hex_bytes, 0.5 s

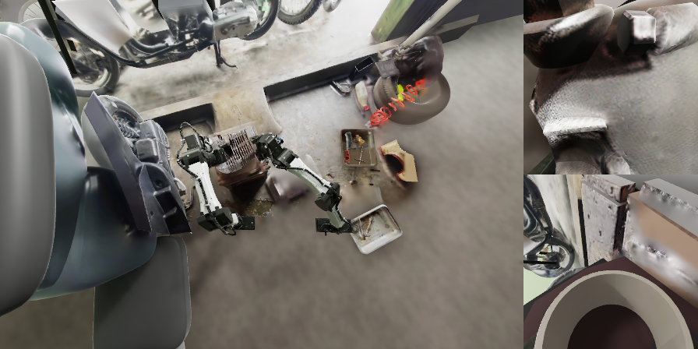R -45 814 346, -60 62 50, 27 75 -61, 77. L -223 794 259, 21 93 29, 91 -30 29, 83. Camera 1244, 0 98 22, 100 1 0

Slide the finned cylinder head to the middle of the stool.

8FC9838A16E68F38029F07077058F086070179B8B0
